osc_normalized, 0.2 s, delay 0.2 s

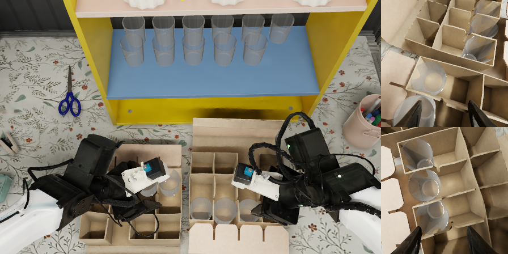R 223 -156 104, 13 46 -88, 95 -30 -1, 57. L 246 73 82, 17 -68 -72, -96 -27 2, 58. Camera 2 -8 869, 46 0 -89, -1 -100 0

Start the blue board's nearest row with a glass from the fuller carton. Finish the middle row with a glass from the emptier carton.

[0.000, 0.000, 0.000, 0.000, 0.000, 0.000, -0.23, -0.002, -0.001, 0.002, -0.001, 0.003, -0.004, -0.25]
